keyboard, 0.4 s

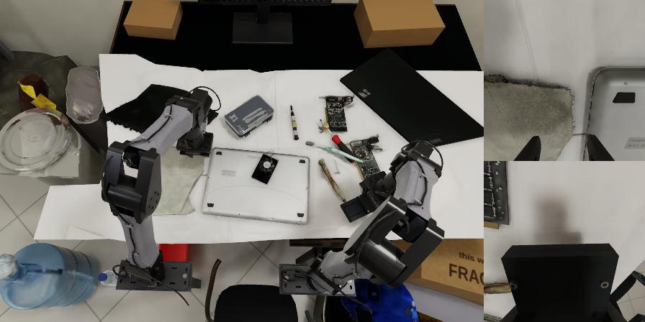R 373 829 246, -1 100 -1, 39 -1 -92, 57. L -144 845 408, 0 100 -2, 99 0 -10, 44. Camera 899, -1 91 41, 100 1 0

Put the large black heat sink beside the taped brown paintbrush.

R> d10 f32 q1 x17 L> x1
